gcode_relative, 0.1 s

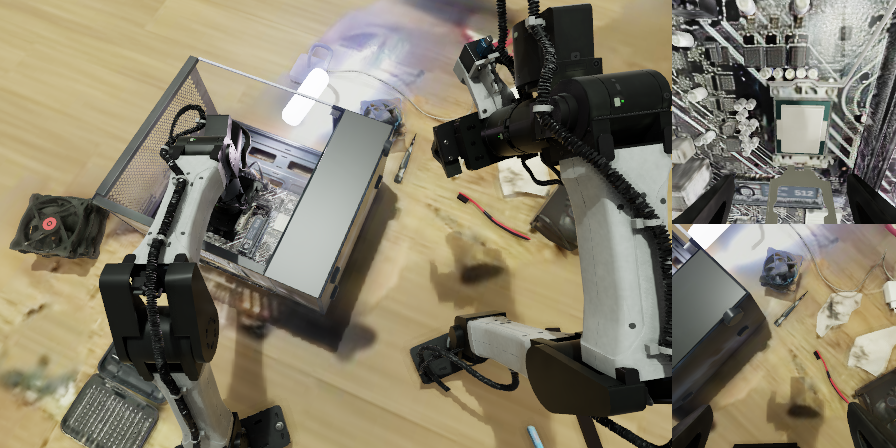R 272 -276 320, 47 -1 -89, -1 -100 1, 94. L 391 95 70, 1 7 -100, 73 -68 -4, 80. Camera 57 10 803, 32 -12 -94, -36 -93 0

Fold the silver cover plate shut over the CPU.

T2 G91 G1 X-4.3 Y-4.0 Z0.2 A0.0 B0.0 C0.0 S80.4
